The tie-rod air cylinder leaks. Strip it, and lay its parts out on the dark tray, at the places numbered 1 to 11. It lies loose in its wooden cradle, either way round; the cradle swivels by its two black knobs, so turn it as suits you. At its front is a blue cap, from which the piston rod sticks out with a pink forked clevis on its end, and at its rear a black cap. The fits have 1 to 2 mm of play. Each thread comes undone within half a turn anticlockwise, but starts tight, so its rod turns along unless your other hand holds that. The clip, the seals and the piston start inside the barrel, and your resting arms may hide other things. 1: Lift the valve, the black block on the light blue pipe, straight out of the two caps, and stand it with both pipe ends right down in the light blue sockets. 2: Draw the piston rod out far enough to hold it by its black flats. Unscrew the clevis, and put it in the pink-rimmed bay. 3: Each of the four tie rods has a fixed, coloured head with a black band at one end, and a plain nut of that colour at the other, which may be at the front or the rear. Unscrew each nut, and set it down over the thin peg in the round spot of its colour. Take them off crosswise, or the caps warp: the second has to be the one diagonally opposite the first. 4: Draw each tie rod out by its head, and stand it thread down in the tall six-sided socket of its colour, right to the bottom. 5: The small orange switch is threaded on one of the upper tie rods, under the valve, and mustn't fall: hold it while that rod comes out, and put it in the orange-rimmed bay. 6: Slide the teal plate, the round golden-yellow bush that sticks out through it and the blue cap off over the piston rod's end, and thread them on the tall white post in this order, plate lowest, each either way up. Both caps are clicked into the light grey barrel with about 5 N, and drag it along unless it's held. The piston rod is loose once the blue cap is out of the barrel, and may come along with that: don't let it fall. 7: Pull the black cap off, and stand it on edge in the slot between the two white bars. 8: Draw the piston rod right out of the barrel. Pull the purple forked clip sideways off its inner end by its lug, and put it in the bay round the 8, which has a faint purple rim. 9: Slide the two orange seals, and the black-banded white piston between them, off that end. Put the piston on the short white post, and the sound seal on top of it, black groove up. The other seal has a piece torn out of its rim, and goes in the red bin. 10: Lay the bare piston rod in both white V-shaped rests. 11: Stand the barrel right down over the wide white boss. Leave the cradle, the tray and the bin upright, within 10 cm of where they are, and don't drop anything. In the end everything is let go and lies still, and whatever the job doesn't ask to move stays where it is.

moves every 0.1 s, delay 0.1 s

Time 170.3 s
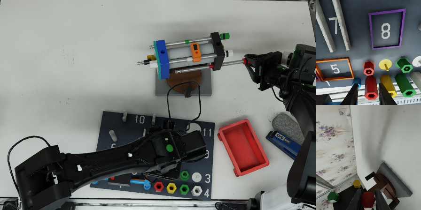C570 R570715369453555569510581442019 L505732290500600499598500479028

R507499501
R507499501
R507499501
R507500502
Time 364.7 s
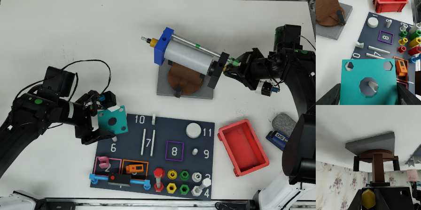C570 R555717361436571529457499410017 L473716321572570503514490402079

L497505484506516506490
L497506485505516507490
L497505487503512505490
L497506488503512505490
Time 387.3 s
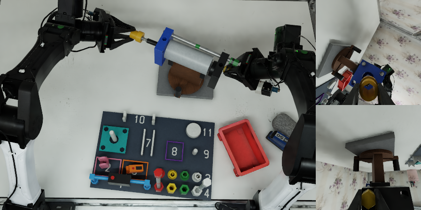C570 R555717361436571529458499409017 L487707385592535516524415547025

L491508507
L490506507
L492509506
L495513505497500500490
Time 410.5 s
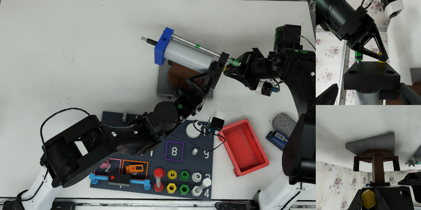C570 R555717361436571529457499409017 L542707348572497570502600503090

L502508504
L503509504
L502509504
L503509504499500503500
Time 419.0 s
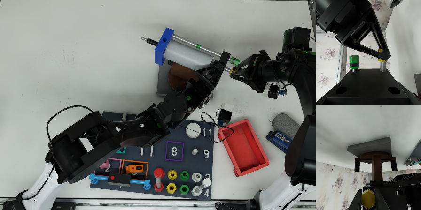C570 R559716358435571529457498410017 L547708353572500569499600501079

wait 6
R502500500
R505500498502500499490
R507501497
R508501496502500499490
R509501495502500499490
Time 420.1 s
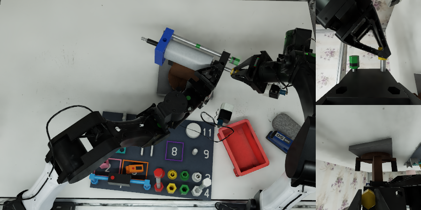C570 R560716358436570531458501409017 L547708354572500570499600501079

R509501495
R510501495501500499490
R508501495501500500490
R509502494500501500490
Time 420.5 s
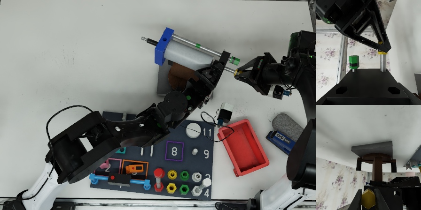C570 R563716357437570533458505409017 L547707354572500570499600501079

R509503494500501500490
R509503494500501499490
R508504494 L500502499
R509505493498501499490 L500503499
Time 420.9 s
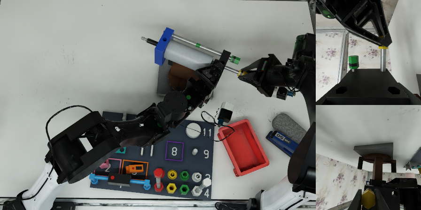C570 R565715356437569536459510409017 L547706354572499570500600502079

R510506493498502499490 L500503499
R511506492499502499490 L500504499
R510506492 L500504499
R509506493498501499490 L500504499
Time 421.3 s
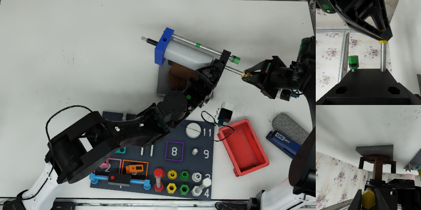C570 R568715355438569538459513410017 L547706354572499570500600502079

R508506494 L500504499
R509506493497502499490 L500504499
R509506492497503500490 L500504499
R509506492497503500490 L499504500
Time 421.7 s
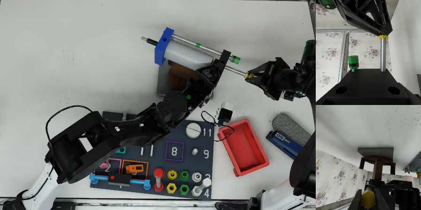C570 R570715354439569540460517410017 L547706354572499570500600502079

R509506492497502500490 L499504500
R508506493497502500490 L499503500
R508506493497502500490 L500504499
R508506492497502500490 L500503500
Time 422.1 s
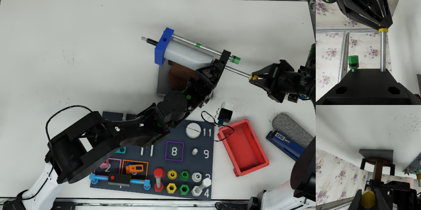C570 R573715353440568542460520410017 L547706354572499570500600502079

R508506492497502500490 L499503500
R509506492497503500490 L499503500
R508506492497503500490 L500502500
R508505493497502500490 L500502500
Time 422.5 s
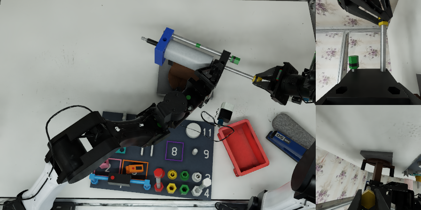C570 R576715352441568543460522411017 L547706354572499570500600502079

R508504493497502501490
R508505493497502501490
R507505492497502501490
R507505492497503501490
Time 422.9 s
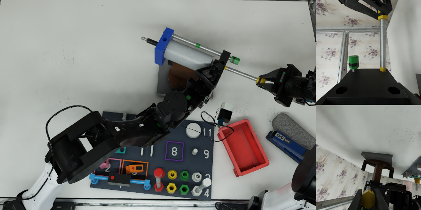C570 R578715351442568545461526411017 L547707354572499570500600501079

R507504492497503501490
R508504493497502501490
R507504493497502501490
R507505493497502502490
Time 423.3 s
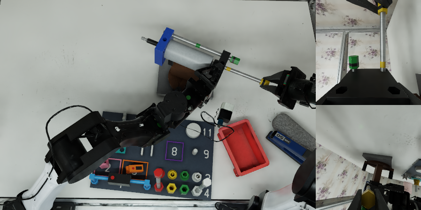C570 R581715350444568547461529412017 L547707354572499570500600501079

R507505492497502502490
R507505492497503502490
R507505492497503502490
R506505492497502502490
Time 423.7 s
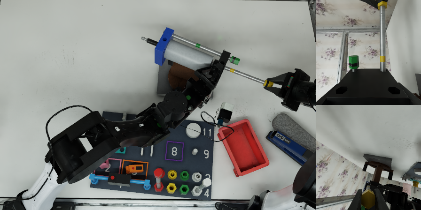C570 R583715349445567549462531413017 L547707354572500570499600501079

R506504493497502502490
R507504493497502502490
R506505492497502503490
R506505492497503503490
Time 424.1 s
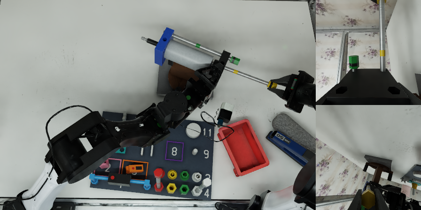C570 R586715348446567550463535414017 L547707354572500570499600501079

R506505491497503503490
R506505492497503503490
R505504493497502503490
R505505493498502503490
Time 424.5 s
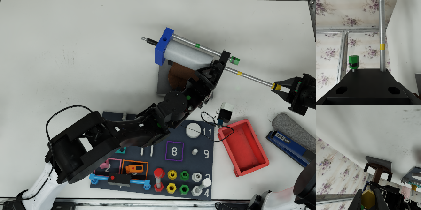C570 R589715346447567553463538415017 L547707354572500570499600501079

R505505493499502502490
R504505493499503503490
R503505494501502502490
R501505495503502501490
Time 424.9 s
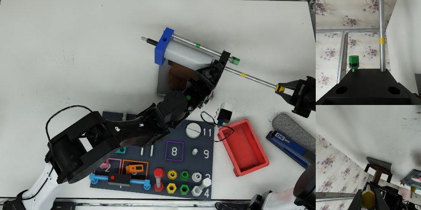C570 R591715345449565555464542417017 L547707354572500570499600501079

R501505496504502500490
R500505497505501500490
R501505497505501500490
R501506497504501501490
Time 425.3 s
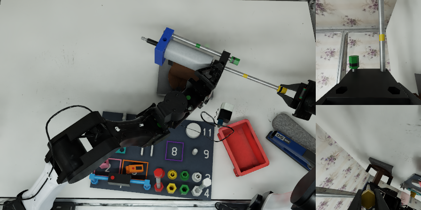C570 R592714344452563561466551421017 L547707354572500570499600501079

R501506497498501504490
R500506497492501506490
R500506496488501508490
R501507495485502510490
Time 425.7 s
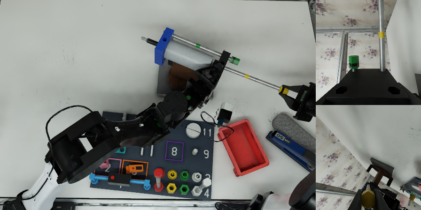C570 R593714344453561564467555423017 L547707354572499570499600501079

R501509494485502509490
R501510493486503509490 L500502500
R501510493491502506490 L500503500
R501510494496502504490 L500503500
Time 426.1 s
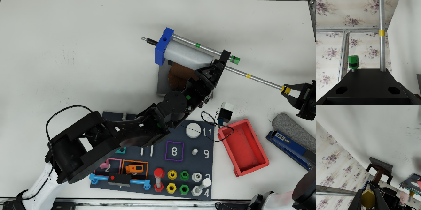C570 R594713344451563561466550421017 L547706354572499570500600502079

R501510495499502503490 L500502500
R500510495501502502490 L500502500
R501508495503502501490
R501506496505501500490
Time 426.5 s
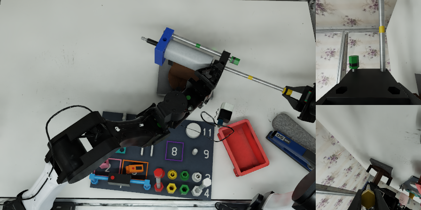C570 R596714343452561563467554423017 L547707354572500570499600501079

R501506496499501503490
R500507496493501506490
R500507496488501508490
R500508495485501510490
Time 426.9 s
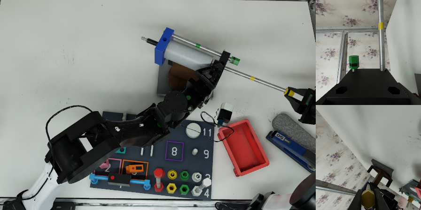C570 R597714342454559566468559426017 L547707354572500570499600501079

R501509494484502510490
R501511492485503510490
R501511492490503508490
R500511493494503506490
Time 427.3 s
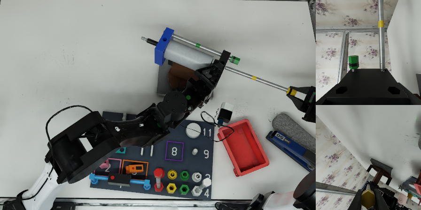C570 R598713342452561563468555423017 L547706354572499570500600502079

R500511494498502504490
R499511494501502503490
R500509494503502502490
R500507496504501501490
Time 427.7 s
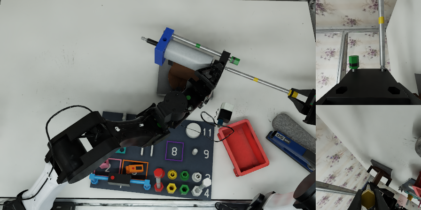C570 R599714341454559566467557425017 L547707354572500570499600501079

R500506497499501503490
R499507497494501505490
R499507495490501508490
R500507495488501509490
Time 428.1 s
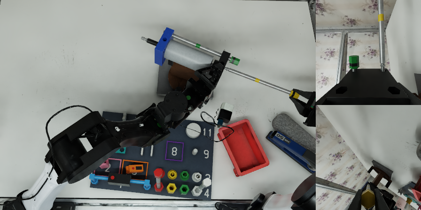C570 R600714341455557569469562428017 L547707354572500570499600501079

R500509495486501510490
R499511494485502510490
R499512493485503510490
R500511492485503510490
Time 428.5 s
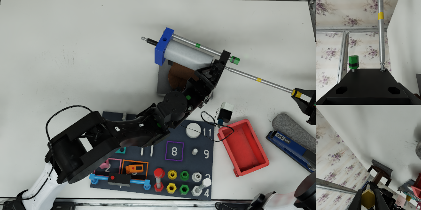C570 R601713341454559566470560426017 L547707354572499570500600501079

R502512491487503509490
R504512491489502508490
R503513489491502507490
R500514490491501508490
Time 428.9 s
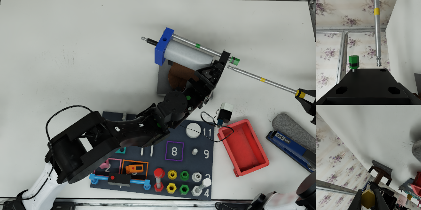C570 R604712340454560566467557425017 L547707354572500570499600501079

R497514491491500508490 L501498500
R494513493491500508490 L500498500
R493513494491500508490 L500498500
R493512495491500508490 L500498500
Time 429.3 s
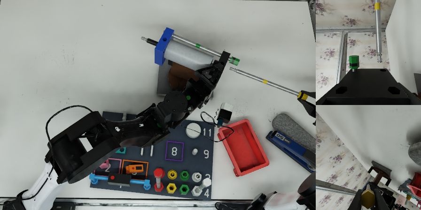C570 R605713339454560566467558425017 L547707354572500570499600501079

R494512495490501508490 L500498500
R494511495491501507490 L500498500
R496507495493501505490 L500498500
R497504496495501503490 L500498500
